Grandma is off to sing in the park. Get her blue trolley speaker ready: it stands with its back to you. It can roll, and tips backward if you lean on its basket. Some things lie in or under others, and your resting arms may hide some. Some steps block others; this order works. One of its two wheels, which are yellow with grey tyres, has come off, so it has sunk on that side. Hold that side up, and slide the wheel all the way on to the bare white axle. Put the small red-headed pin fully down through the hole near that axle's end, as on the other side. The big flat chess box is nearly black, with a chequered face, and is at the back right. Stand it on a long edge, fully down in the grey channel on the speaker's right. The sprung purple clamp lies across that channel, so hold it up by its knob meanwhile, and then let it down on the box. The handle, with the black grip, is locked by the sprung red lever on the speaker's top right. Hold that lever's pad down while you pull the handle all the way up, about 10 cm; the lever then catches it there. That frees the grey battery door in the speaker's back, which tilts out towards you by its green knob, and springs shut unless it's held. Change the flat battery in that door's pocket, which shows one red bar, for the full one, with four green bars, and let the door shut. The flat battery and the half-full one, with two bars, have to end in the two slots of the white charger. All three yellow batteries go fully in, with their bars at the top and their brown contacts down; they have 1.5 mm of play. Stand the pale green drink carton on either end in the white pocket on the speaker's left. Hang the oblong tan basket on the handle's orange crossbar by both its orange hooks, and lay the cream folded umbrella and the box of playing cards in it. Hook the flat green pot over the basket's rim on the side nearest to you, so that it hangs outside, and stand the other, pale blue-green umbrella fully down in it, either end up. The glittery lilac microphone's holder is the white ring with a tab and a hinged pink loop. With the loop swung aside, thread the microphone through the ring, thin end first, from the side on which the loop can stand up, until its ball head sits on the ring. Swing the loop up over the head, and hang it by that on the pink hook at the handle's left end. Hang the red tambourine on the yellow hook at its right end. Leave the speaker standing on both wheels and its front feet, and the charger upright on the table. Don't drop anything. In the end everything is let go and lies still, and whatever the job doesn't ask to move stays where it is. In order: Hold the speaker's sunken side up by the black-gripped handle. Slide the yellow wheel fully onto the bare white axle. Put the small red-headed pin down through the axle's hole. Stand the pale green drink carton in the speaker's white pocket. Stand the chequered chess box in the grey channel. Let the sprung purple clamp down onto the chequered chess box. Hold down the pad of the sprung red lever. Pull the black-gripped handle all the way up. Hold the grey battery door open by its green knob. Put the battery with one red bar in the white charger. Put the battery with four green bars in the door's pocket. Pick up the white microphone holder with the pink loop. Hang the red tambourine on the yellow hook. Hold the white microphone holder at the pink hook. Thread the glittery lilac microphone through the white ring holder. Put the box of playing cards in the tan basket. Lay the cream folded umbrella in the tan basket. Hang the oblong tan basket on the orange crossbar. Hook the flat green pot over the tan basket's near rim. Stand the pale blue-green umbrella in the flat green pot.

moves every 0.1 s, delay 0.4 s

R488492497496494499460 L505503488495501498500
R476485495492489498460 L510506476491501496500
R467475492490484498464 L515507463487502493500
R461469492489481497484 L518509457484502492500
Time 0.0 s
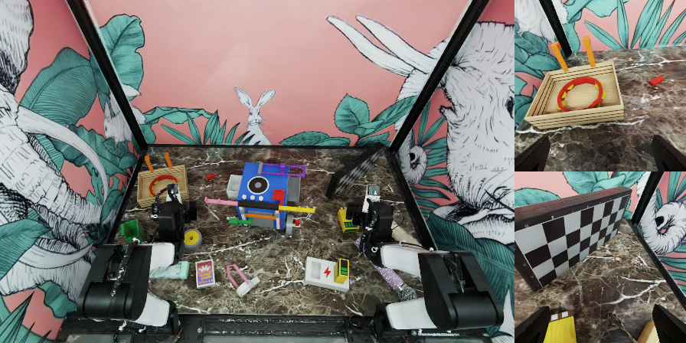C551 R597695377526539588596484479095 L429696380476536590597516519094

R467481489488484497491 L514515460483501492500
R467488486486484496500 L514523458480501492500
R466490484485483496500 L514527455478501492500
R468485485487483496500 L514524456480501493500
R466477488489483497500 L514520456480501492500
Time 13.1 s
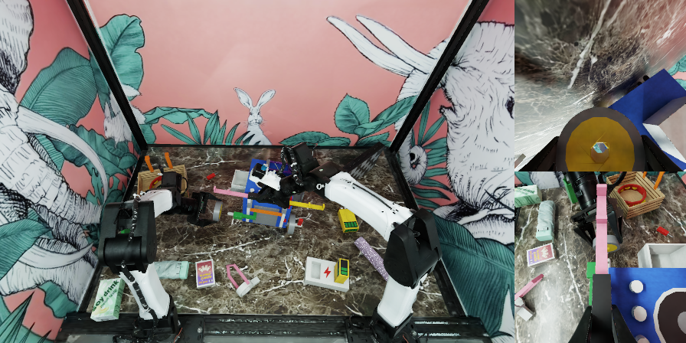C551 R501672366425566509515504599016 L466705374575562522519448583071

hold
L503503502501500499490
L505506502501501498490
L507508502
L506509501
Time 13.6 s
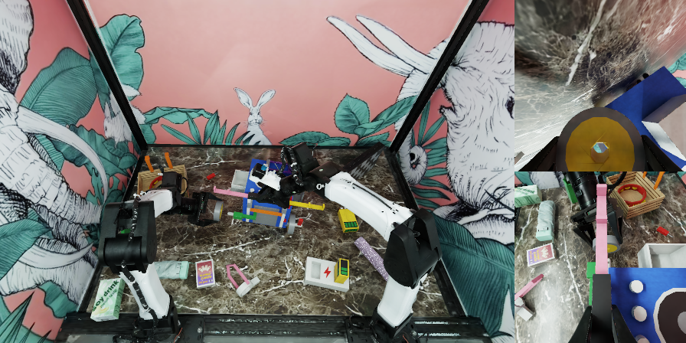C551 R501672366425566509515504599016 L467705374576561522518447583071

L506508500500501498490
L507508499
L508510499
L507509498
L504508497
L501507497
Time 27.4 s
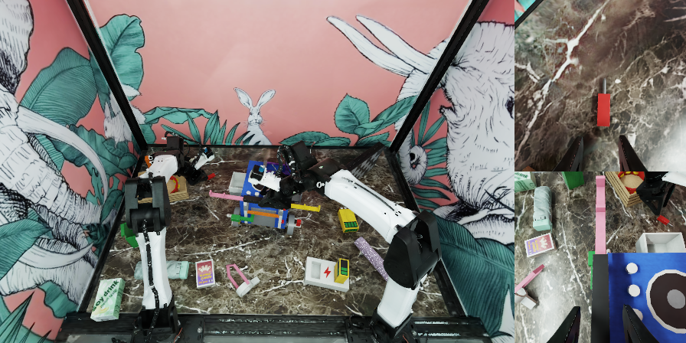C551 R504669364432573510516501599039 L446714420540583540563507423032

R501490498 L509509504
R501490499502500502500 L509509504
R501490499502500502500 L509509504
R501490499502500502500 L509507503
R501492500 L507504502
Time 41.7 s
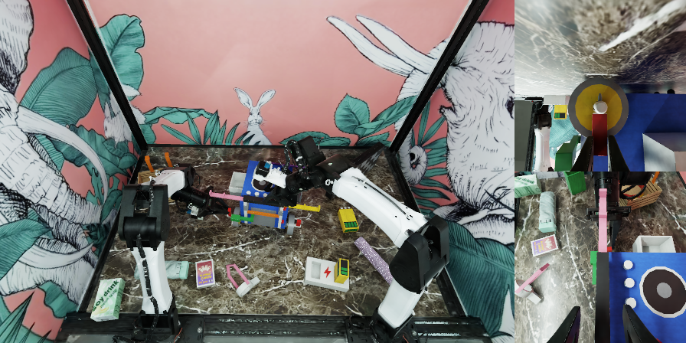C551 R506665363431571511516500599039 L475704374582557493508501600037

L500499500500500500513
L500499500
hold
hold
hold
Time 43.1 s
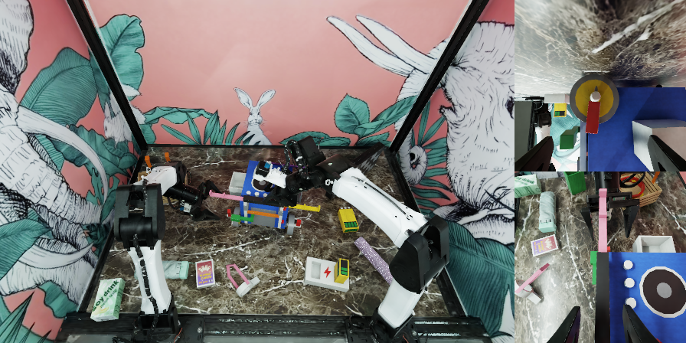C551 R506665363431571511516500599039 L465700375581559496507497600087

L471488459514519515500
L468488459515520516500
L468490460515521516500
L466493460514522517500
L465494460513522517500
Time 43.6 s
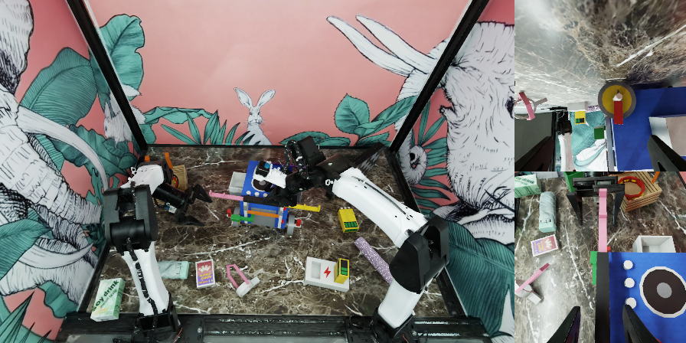C551 R506665363431571511516500599039 L454698364571569489525489596087

L464494461512523517500
L463494462512523517500
L474494472508518513500
L474495472507518513500
L472496471507519514500
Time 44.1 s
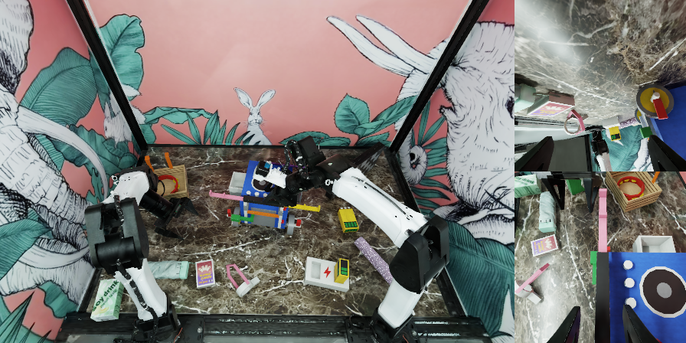C551 R506665363431571511516500599039 L441697351554583487549481585087

L476496475506515511500
L473494475506517512500
L470495473506520512500
L475496476504517510500
L472496474504518511500
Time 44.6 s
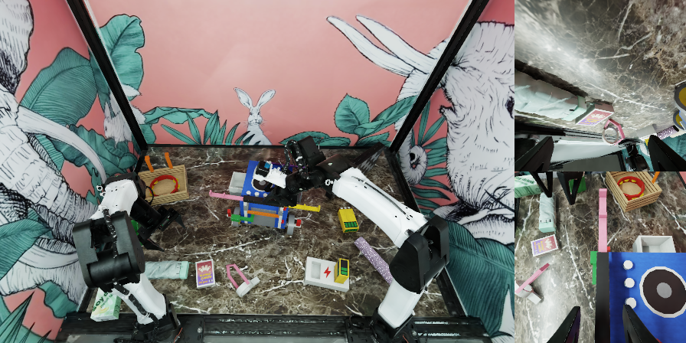C551 R506665363431571511516500599039 L431697341539591486567482572087

L469496473503520512500
L473496476503517511500
L470496476502518512500
L467496475502520513500
L470497477502518512500
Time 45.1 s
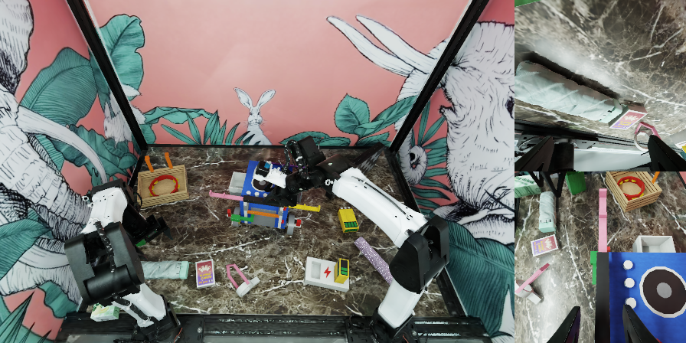C551 R506665363431571511516500599039 L421698332527595484581487558087

L466497477501519513500
L464498477501521513500
L466498480501519512500
L467498480500518513500
L469497482500518512500
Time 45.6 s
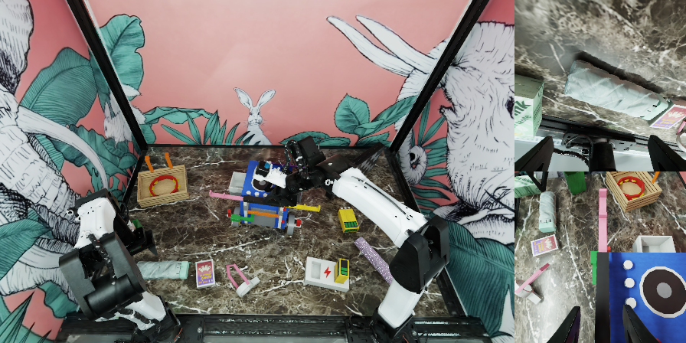C551 R506665363431572511516500599039 L411698324515597481590495543087

L471497482500517512500
L474496485500515511500
L478496489500513510500
L481496492500511509500
L483496493500509508500
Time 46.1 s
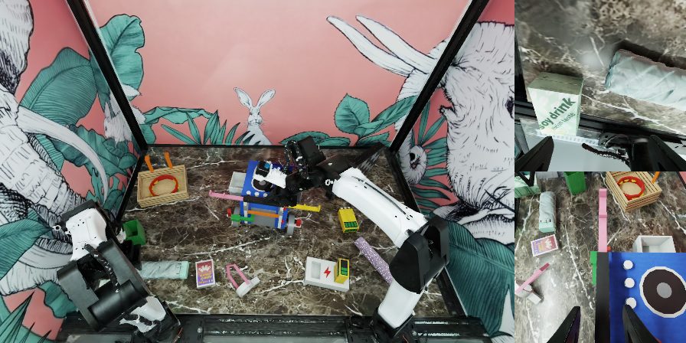C551 R506665363431572511516500599039 L400699315502597477597504526087

L485495494501507507500
L486495494501506507500
L487495494501506507500
L488496495501506507500
L489495496501505507500
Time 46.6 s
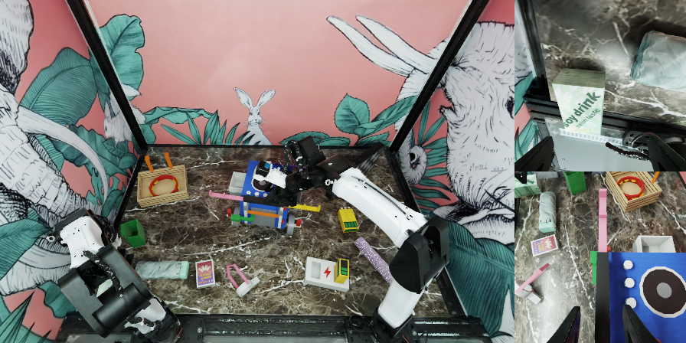C551 R506665363431572511516500599039 L395699311494597476599510514087

L491495499501503506500
L493495500502502506500
L494495501502501505500
L495495501502501505500
L495494501502500505500
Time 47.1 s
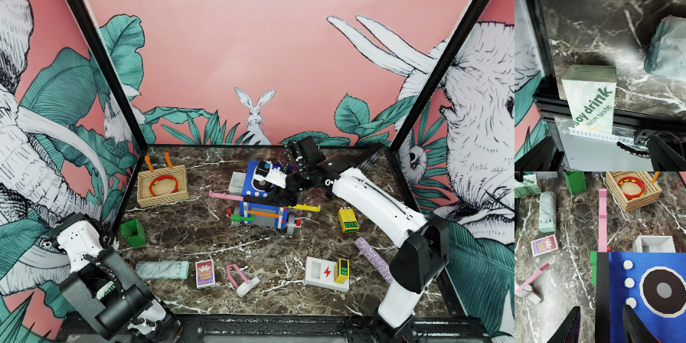C551 R506665363431572511516500599039 L392699308490596475599512509087

L496495501502500504500
L497497500
hold
hold
hold
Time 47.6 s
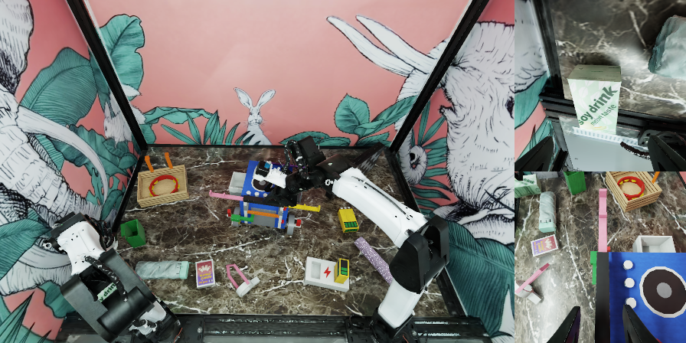C551 R506665363431572511516500599039 L391698309487596477598516508087

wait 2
L499511498500499500500
L498521495500497500500
L497529493500497500500
L494529495
L493522500501499501500
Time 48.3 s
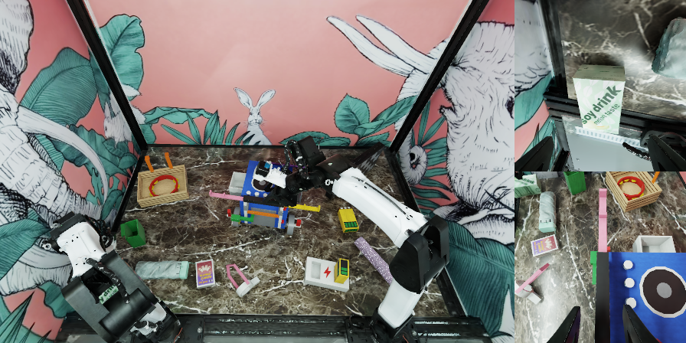C551 R506665363431572511516500599039 L391699308486596477598517508087

L492520501
L492518501
L494518499
L496514500
L496512501
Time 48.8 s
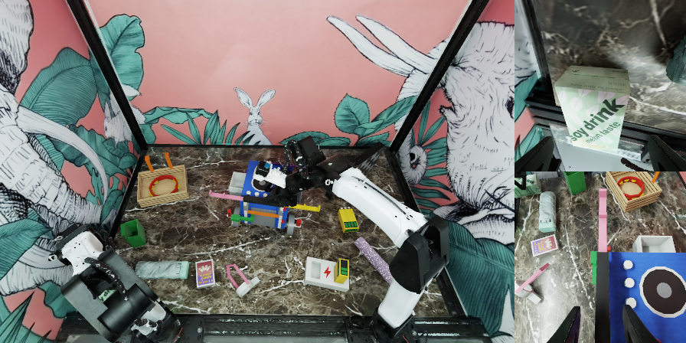C551 R506665363431572511516500599039 L391708305487596477598517512087

L496511501
L497512499
L498513498
L498513498
L499510499
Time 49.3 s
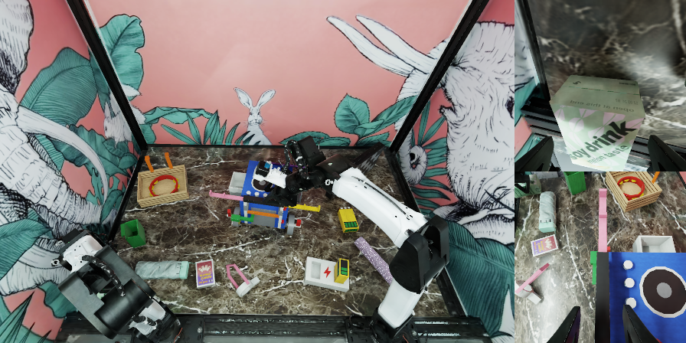C551 R506665363431572511516500599039 L389712305485596478598517512087

L499507500
L499504501
L500504500
L501504500
L501503500
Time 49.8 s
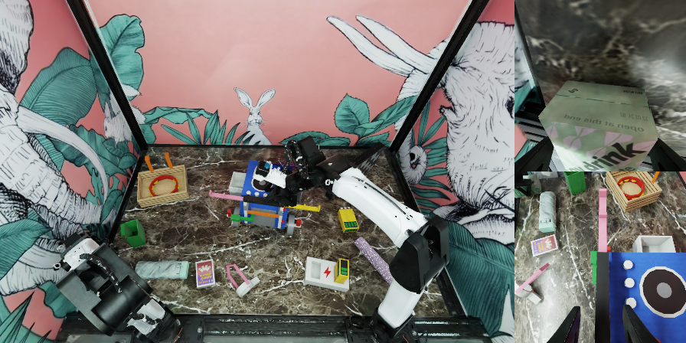C551 R506665363431572511516500599039 L389715304485596478598518512087

hold
hold
hold
hold
L500500501500499500493
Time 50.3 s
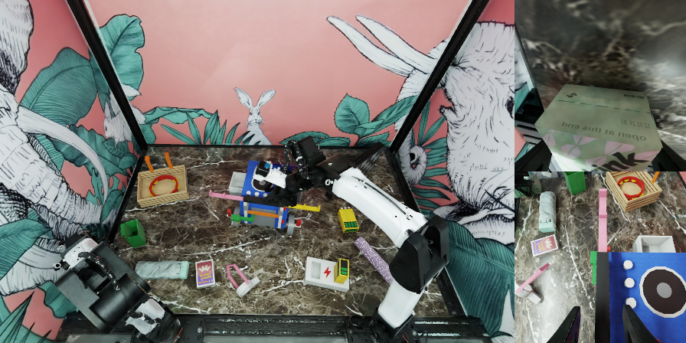C551 R506665363431572511516500599039 L389716304486596477598517511087

L500500500500499500493
L500500501500500500486
L499499501500500500486
L499499501500500500486
L499499500500499500486
L501499500500500499486
L502499501500500499486
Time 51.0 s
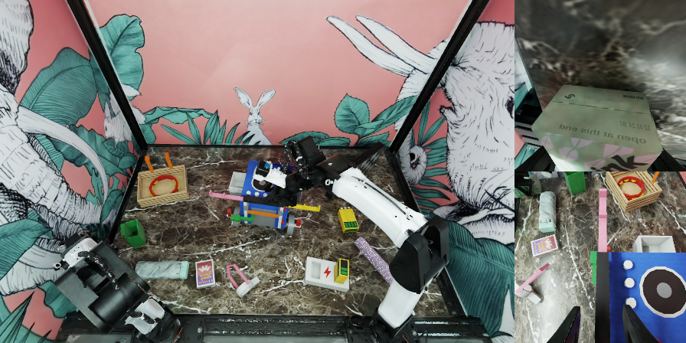C551 R506665363431572511516500599039 L388716304486596476598517511068

L502499501500500499486
L501499501500499499493
L501499500500499499493
L501499500500499500493
hold
